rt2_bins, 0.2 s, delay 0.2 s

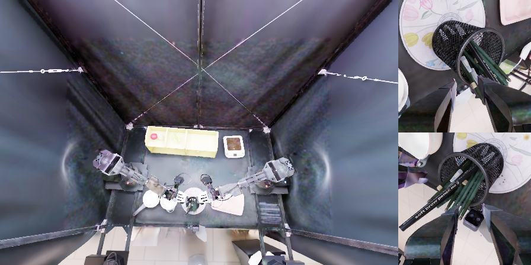R -159 -22 168, -14 48 -87, 23 -84 -50, 23. L -160 79 145, -13 -49 -86, -22 -84 50, 23. Camera -216 3 1248, 44 -1 -90, 2 -100 2

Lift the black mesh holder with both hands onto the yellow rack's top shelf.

0 128 128 124 128 128 128 152 128 128 128 128 128 128 155
